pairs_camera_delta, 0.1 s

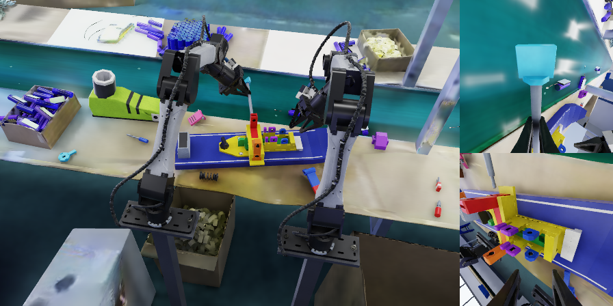R 204 -78 1235, -56 63 54, 82 34 46, 38. L 59 -208 1412, 70 45 55, 71 -50 -50, 10. Camera 970, 0 -67 -74

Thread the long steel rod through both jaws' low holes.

R: grip=+1 | L: position x=+0 y=+7 z=-3 rotation rx=-1.2 ry=+0.4 rz=+0.6 grip=-10
